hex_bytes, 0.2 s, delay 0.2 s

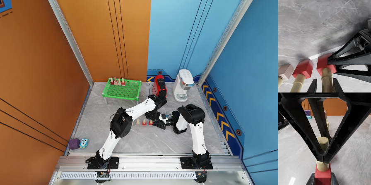R 109 858 395, -100 8 -2, -2 2 100, 21. L 90 812 402, -1 100 -1, 92 1 -39, 23. Camera 892, 0 77 64, 100 1 0

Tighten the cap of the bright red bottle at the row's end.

80080080080B8067FA8DE80A7FD7D67A882C6DFC48
